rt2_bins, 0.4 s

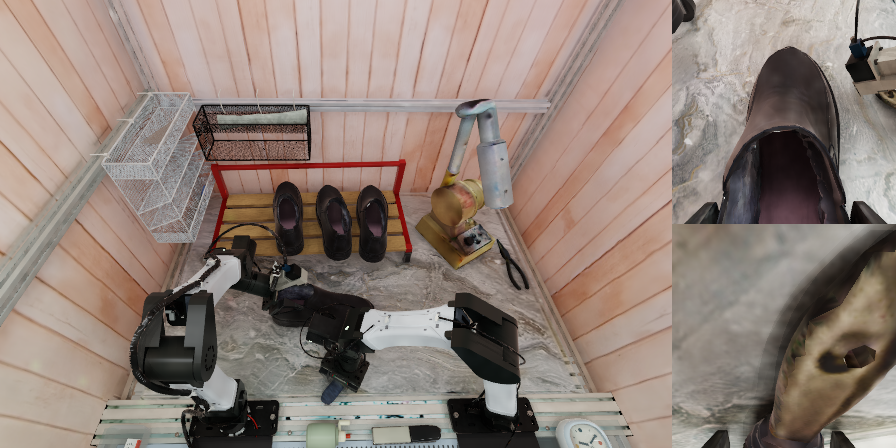R 73 58 15, -26 16 -95, -48 -88 -1, 52. L 262 160 115, 1 -82 -57, -100 -1 0, 68. Camera -120 78 871, 64 -2 -77, -1 -100 1

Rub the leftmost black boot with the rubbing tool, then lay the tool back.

0 128 128 128 128 128 125 111 128 128 128 128 128 128 180
